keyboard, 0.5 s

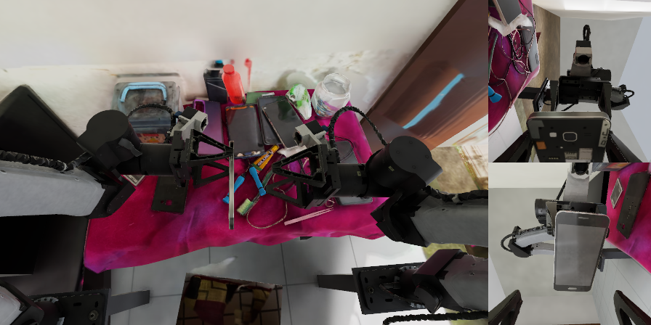R 67 395 147, -100 2 0, 2 100 -2, 93. L -18 414 187, 100 4 0, 4 -100 7, 70. Camera 558, 3 91 41, 100 -4 0

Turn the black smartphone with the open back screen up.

L> x11
